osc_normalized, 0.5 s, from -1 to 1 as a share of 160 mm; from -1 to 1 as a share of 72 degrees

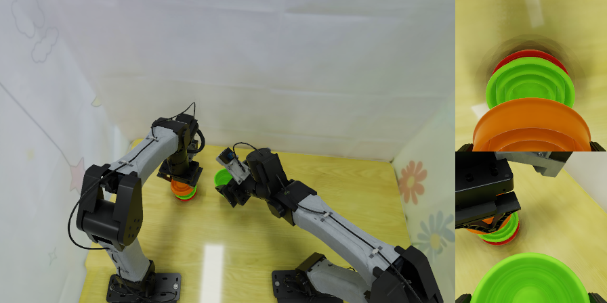R 259 -8 159, 49 60 -63, 78 -63 -1, 77. L 288 133 87, -7 2 -100, -32 -95 0, 74. Camera -86 5 852, 54 -2 -84, -2 -100 1

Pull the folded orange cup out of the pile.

[0.000, 0.000, 0.000, 0.000, 0.000, 0.000, -0.36, -0.004, 0.005, 0.002, 0.004, 0.004, 0.000, -0.26]
